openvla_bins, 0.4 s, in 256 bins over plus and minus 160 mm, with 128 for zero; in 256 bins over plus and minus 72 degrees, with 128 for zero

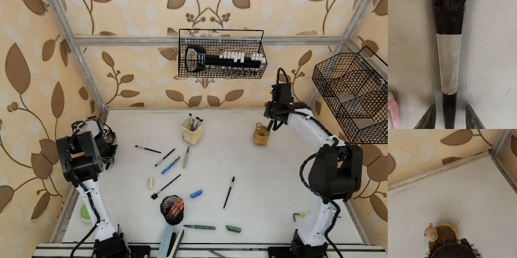R 361 -73 924, 26 -6 96, 92 30 -23, 19. L -400 153 990, 1 67 74, 100 5 -6, 33. Camera 857, -1 -66 -75

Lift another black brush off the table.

129 159 167 122 123 131 0 129 131 129 127 128 128 93
